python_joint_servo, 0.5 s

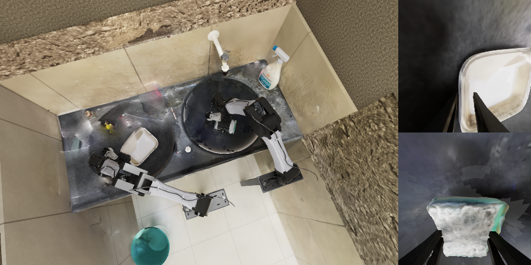R joints 19 143 87 -38 1 -38, 377 -59 -122, -7 -2 -100, 83 -55 -5, 67. L joints 52 159 114 -41 25 15, 360 535 -135, 36 -22 -91, 51 -77 39, 29. Camera 69 201 1025, 26 -9 -96, -31 -95 0
right.servo_j([0.329, 2.496, 1.525, -0.664, 0.014, -0.668])
right.gripper.move(0.067)
left.servo_j([0.905, 2.775, 1.994, -0.721, 0.438, 0.256])
left.gripper.move(0.029)

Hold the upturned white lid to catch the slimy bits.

right.servo_j([0.330, 2.500, 1.527, -0.673, 0.011, -0.677])
right.gripper.move(0.055)
left.servo_j([0.841, 2.680, 1.830, -0.576, 0.275, 0.246])
left.gripper.move(0.030)
